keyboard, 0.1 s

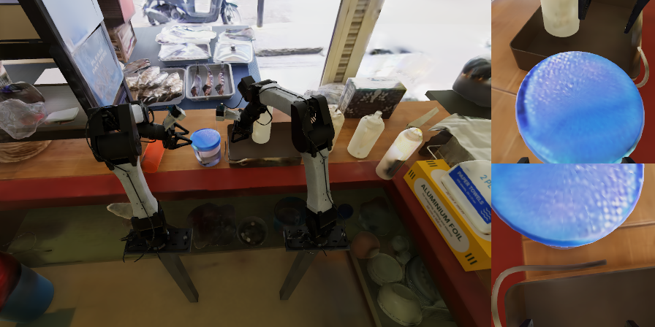R -34 671 716, -48 88 4, 6 -2 100, 58. L -214 662 692, 82 49 29, 35 -4 -93, 57. Camera 796, 1 76 65, 100 -1 0

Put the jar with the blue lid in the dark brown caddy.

R> a3 f2 w2 q1 x1 L> a5 f2 e1 x1
